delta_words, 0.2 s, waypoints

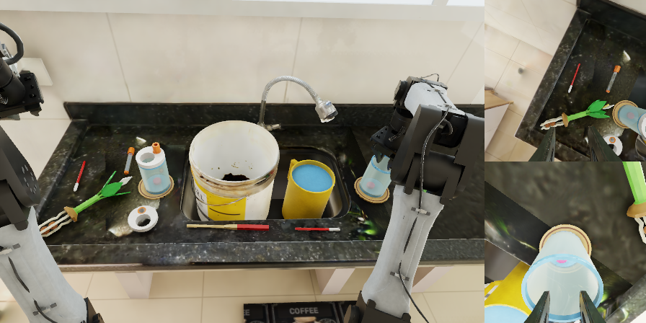R 421 580 579, 12 99 8, 60 0 -80, 31. L -450 402 524, -23 88 43, 88 0 47, 34. Camera 702, 3 71 70, 100 -4 0

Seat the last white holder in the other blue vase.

R left 22 up 37 near 4 tipaway 2 ccw 4 close 1 L right 0 open 1
